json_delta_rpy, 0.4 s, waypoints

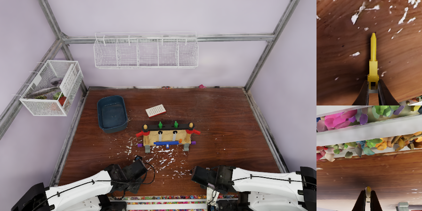R 115 -177 25, 33 -7 -94, 17 98 -1, 6. L 113 181 20, 23 -9 -97, -39 -92 -1, 15. Camera -121 63 886, 63 -1 -78, -1 -100 0

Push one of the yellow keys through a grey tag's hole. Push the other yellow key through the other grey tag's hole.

{"right": {"position": {"x": 9.8, "y": -15.1, "z": 30.0}, "rotation": {"roll": 1.9, "pitch": 2.4, "yaw": -17.9}, "grip": 0.00}, "left": {"position": {"x": 34.8, "y": -15.5, "z": 20.0}, "rotation": {"roll": -0.7, "pitch": -0.4, "yaw": 16.0}, "grip": 0.00}}
